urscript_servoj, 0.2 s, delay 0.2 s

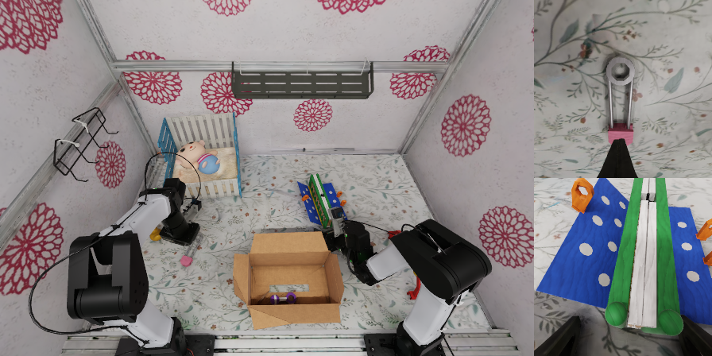R joints 23 107 23 53 5 3, 361 -160 14, 82 27 -51, 32 -95 0, 91. L joints 4 97 64 -58 1 19, 285 319 66, 0 -1 -100, -28 -96 1, 0. Camera -57 52 803, 64 1 -77, -1 -100 -1
servoj([0.4067, 1.8748, 0.3988, 0.9270, 0.0792, 0.0467]) # right
rq_move(2) # right
servoj([0.0657, 1.6886, 1.1159, -1.0147, 0.0148, 0.3385]) # left
rq_move(255) # left

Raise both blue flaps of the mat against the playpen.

servoj([0.4051, 1.9057, 0.4130, 0.9652, 0.1100, 0.0593]) # right
rq_move(1) # right
servoj([0.0647, 1.7032, 1.1277, -1.0259, 0.0091, 0.3303]) # left
rq_move(254) # left
